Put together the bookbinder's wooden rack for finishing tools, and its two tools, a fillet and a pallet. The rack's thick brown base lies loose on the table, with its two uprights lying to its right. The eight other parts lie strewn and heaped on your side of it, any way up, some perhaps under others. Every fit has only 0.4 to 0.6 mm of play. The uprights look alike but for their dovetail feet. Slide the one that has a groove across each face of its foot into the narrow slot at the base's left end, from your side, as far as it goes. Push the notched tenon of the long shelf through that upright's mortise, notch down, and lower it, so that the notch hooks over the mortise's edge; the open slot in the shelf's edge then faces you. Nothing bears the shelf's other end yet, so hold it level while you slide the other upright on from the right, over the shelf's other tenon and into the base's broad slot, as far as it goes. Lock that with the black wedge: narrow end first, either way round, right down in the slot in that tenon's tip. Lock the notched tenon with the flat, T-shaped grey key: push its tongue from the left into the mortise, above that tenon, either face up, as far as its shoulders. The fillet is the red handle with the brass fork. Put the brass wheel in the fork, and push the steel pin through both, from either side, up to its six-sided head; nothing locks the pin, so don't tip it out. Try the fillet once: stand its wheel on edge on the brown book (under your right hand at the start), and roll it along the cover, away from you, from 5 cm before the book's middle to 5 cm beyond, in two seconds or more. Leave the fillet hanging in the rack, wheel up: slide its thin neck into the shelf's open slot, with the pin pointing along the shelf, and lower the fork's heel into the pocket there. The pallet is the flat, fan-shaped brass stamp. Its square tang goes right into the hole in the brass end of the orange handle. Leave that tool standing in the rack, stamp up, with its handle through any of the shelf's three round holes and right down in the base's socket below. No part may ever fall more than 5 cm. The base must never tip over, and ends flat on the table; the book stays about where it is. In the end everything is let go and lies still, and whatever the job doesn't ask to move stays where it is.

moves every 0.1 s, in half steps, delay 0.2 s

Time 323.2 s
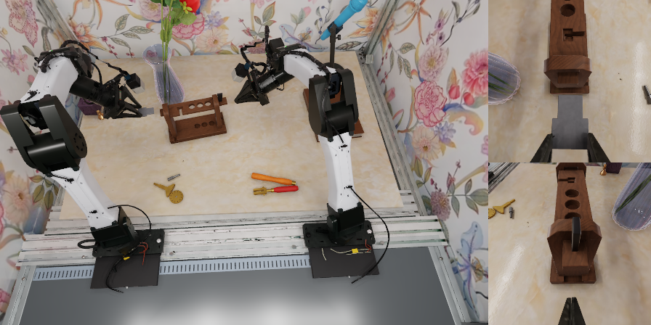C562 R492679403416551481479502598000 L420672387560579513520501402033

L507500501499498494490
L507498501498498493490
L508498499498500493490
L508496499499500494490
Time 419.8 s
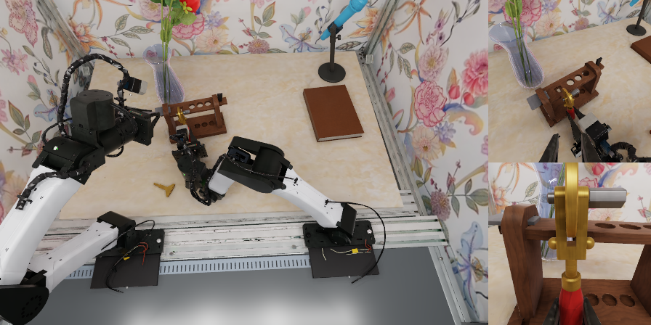C562 R452689383479498598598496521019 L443642361533552579592499462022

R500484500
R502486501
R502490501
R502496501
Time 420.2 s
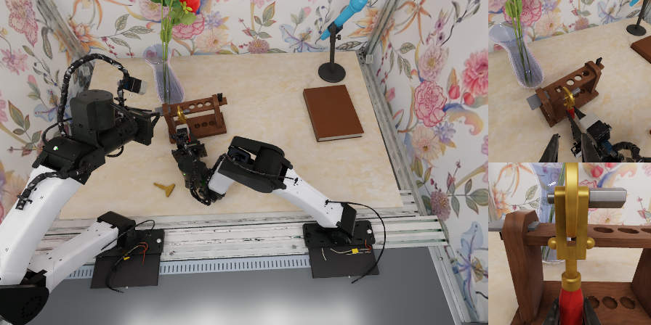C562 R452687383479497598598498521019 L443642361533552579592499462022

hold
R502508501
R500506500
R500506500
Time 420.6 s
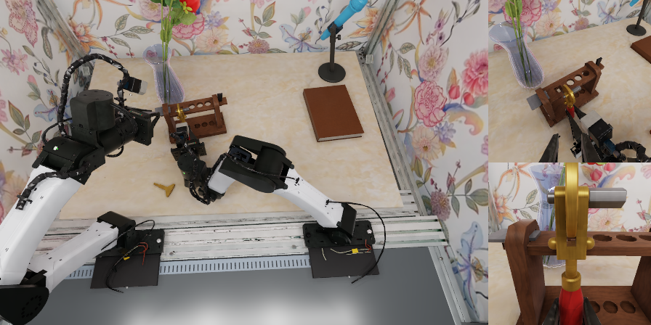C562 R451686383479497598598499521019 L443642361533552579592499462022

R500506500
R503506500
R503504500
R503504500
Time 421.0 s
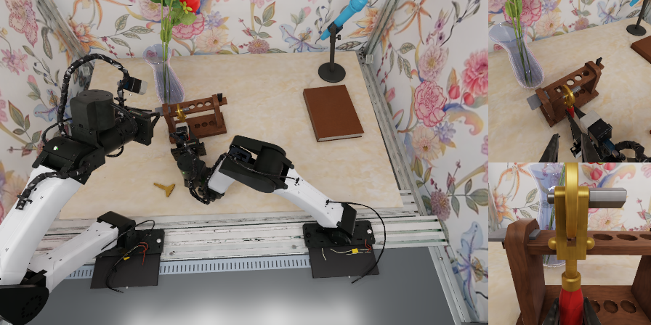C562 R451686383479497598598499521019 L443642361533552579592499462022

hold
R498504506504498501490
R495504512506498502490
R491504514509496505490
R490510515510496503490
R492522519511496499490
R495532522511496496490
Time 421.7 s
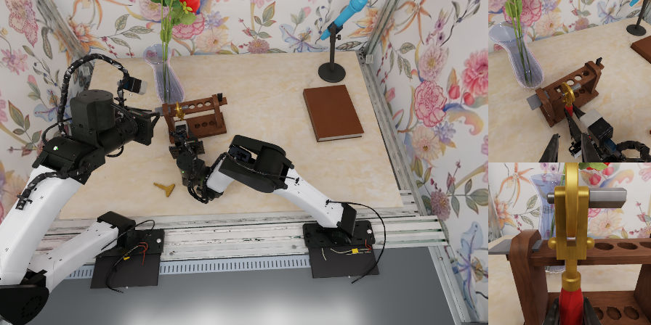C562 R450683384479493597598504521019 L443642361533552579592499462022

R497530519508496494490
R498526512505494494490
R499522504504494495490
R497524503504494495490
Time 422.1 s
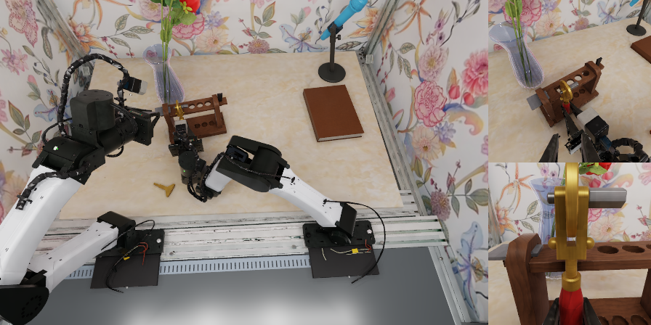C562 R449684386479490597598503521019 L443642361533552579592499462022

R497526503502496494490
R499526504502496494490
R500526503501496493490
R500518503
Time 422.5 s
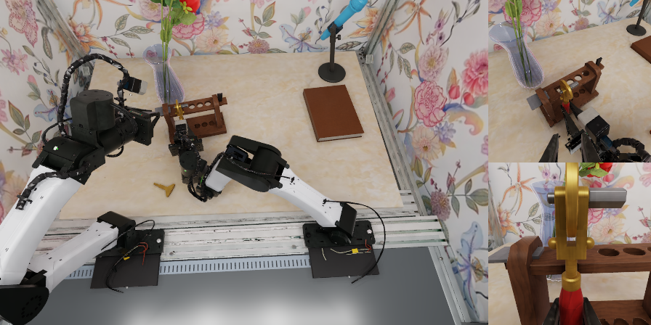C562 R449685386478489597597503523019 L443642361533552579592499462022

R502508501
R500502500
hold
R501504498
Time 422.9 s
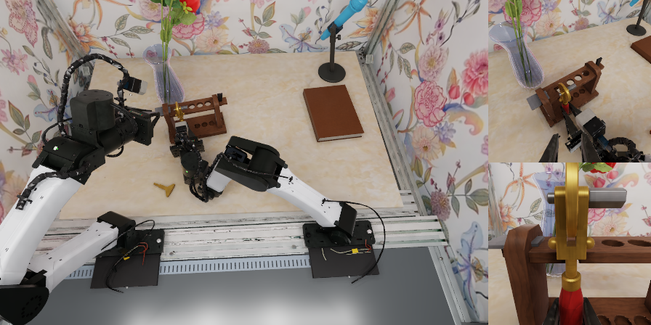C562 R449686386476489597597501524019 L443642361533552579592499462022

R501504498
R503504503
R504506508
R504506508
R504504508
R502502504
hold
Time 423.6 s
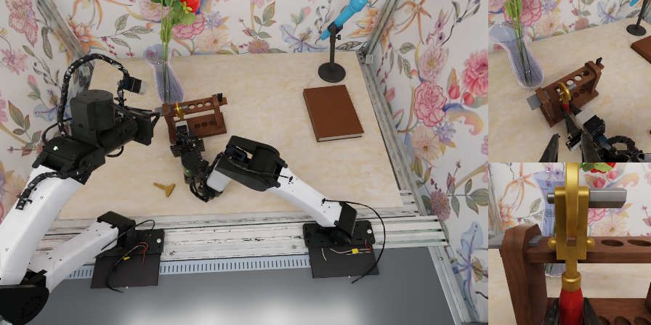C562 R450687387477489597597501524019 L443642361533552579592499462022

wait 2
R498500506
R495500512
R496500515
R495500512
R496500507
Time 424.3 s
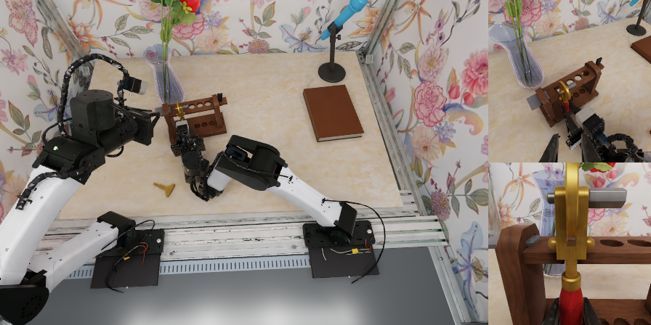C562 R450687388476489597597501524019 L443642361533552579592499462022

R495502503
R494502501
R496502502
R496502502
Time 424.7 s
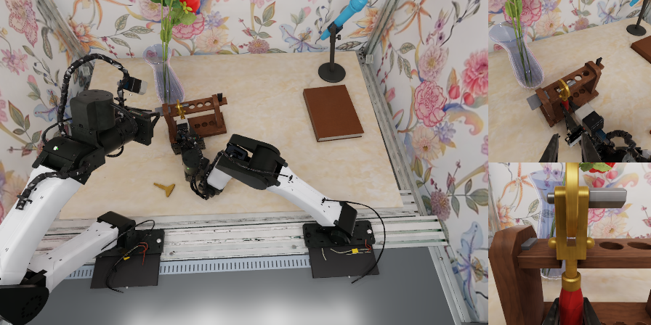C562 R450687389477489597597501524019 L443642361533552579592499462022

hold
hold
hold
hold
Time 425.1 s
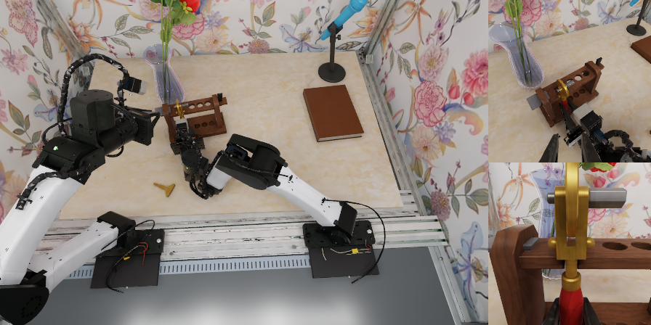C562 R449687389476489597597501524019 L443642361533552579592499462022

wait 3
R498498506
R498498512
R497498516
R499500520
R496502520
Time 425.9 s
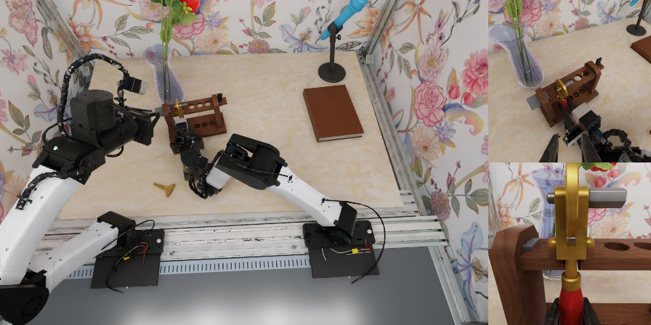C562 R449687390477489597597501524019 L443642361533552579592499462022

R496502520
R497502513
R497502513
R498500514
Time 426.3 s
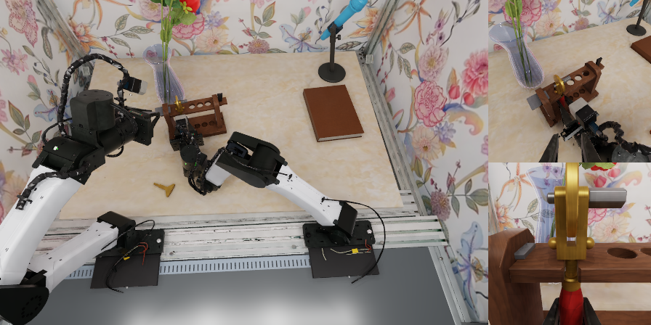C562 R448687393477489597597501524019 L443642361533552579592499462022

R498500512
R501500508
R499500504
hold
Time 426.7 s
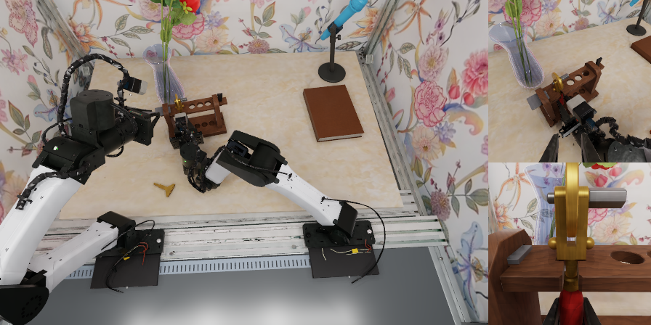C562 R448687395476489597597501524019 L443642361533552579592499462022

hold
hold
hold
R500498503
